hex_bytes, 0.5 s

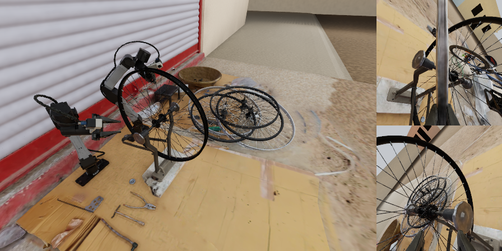R -287 429 544, 96 14 23, 7 69 -72, 39. L -199 403 933, 60 26 -76, -38 -74 -55, 11. Camera 887, 0 61 79, 100 0 0

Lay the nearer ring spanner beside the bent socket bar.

893157757C187D47BE797713E2D75C3356189E6FFF
